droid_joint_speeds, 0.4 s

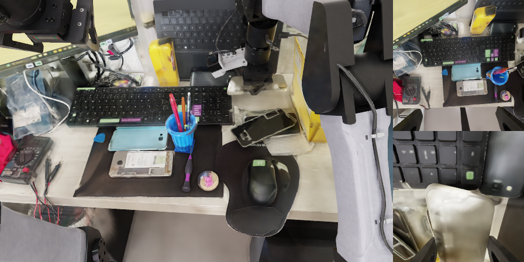R joints 17 133 120 -66 4 -78, 477 -71 65, 19 0 -98, 98 9 18, 59. L joints 12 77 100 -84 7 10, 278 252 303, 47 -1 -88, 0 -100 2, 92. Camera -80 1 530, 64 10 -77, 9 -99 -5

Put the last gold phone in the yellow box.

[0.07, -0.24, 0.00, -0.14, 0.08, 0.53, 0.47, 0.00, 0.00, 0.00, 0.00, 0.00, 0.00, 0.00]
